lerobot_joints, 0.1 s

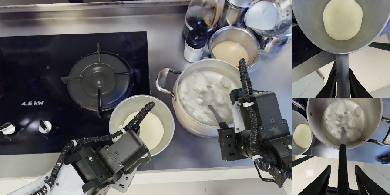R joints 12 58 41 -52 1 6, 214 -220 152, 35 5 -94, 11 -99 -1, 56. L joints -54 82 43 -39 -6 -23, 169 60 88, 21 -11 -97, -50 -87 -1, 26. Camera 54 -5 820, 38 -2 -92, -5 -100 0
{"right_j1.pos": 12.1, "right_j2.pos": 58.1, "right_j3.pos": 41.3, "right_j4.pos": -52.5, "right_j5.pos": 1.4, "right_j6.pos": 5.6, "right_grip.pos": 60, "left_j1.pos": -53.8, "left_j2.pos": 81.6, "left_j3.pos": 43.3, "left_j4.pos": -39.4, "left_j5.pos": -5.9, "left_j6.pos": -23.3, "left_grip.pos": 28}

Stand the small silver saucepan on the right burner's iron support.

{"right_j1.pos": 12.2, "right_j2.pos": 56.5, "right_j3.pos": 44.6, "right_j4.pos": -58.1, "right_j5.pos": 1.5, "right_j6.pos": 5.7, "right_grip.pos": 60, "left_j1.pos": -53.4, "left_j2.pos": 79.6, "left_j3.pos": 45.1, "left_j4.pos": -42.1, "left_j5.pos": -5.7, "left_j6.pos": -23.0, "left_grip.pos": 1}
